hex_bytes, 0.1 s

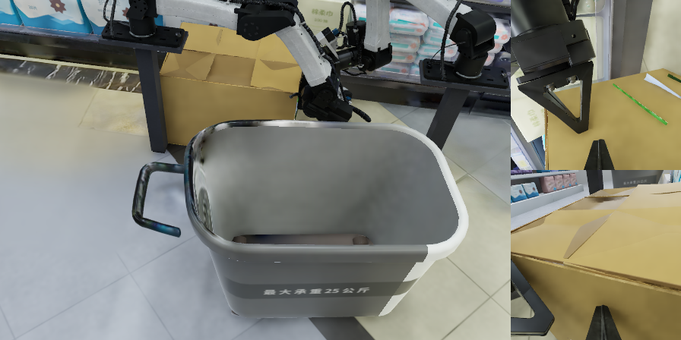R 194 963 1207, -95 16 -27, -25 12 96, 0. L 201 967 1152, 5 35 93, -8 93 -35, 0. Camera 1203, 3 76 64, 100 -4 0

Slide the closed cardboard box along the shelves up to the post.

8048567C278E7F8820FFF8537BC8407FA8147D0FFF
